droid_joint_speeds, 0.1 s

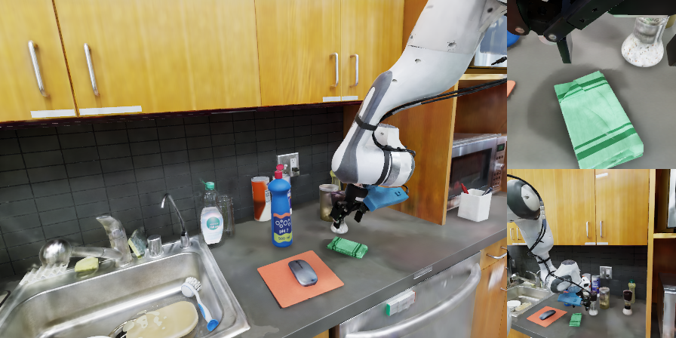R joints 21 16 -14 -141 35 177 -29, 554 20 72, 35 3 -94, 3 -100 -2, 87. Camera -21 575 441, 90 -38 -21, -40 -91 -8

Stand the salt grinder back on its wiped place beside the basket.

[0.69, 0.16, -0.40, -0.22, 0.47, 0.88, 0.61, 0.00]
